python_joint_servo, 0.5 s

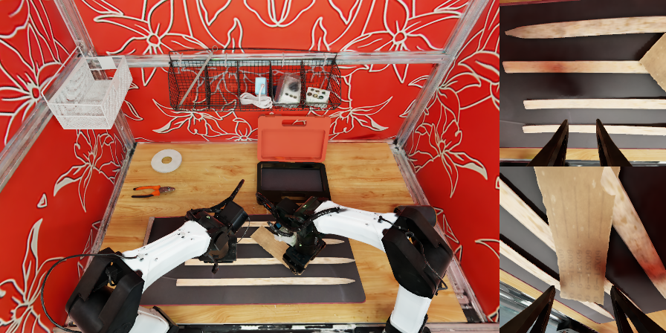R joints 45 106 69 -59 -4 -1, 205 -83 38, -12 -2 -99, 71 -70 -7, 72. L joints -38 82 50 -49 -8 -37, 217 162 66, 19 2 -98, -1 -100 -2, 37. Camera -124 69 875, 65 0 -76, -1 -100 -1
right.servo_j([0.794, 1.847, 1.210, -1.034, -0.075, -0.023])
right.gripper.move(0.072)
left.servo_j([-0.662, 1.435, 0.870, -0.863, -0.137, -0.640])
left.gripper.move(0.037)

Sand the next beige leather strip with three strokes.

right.servo_j([0.807, 1.716, 1.101, -0.929, -0.049, -0.009])
right.gripper.move(0.081)
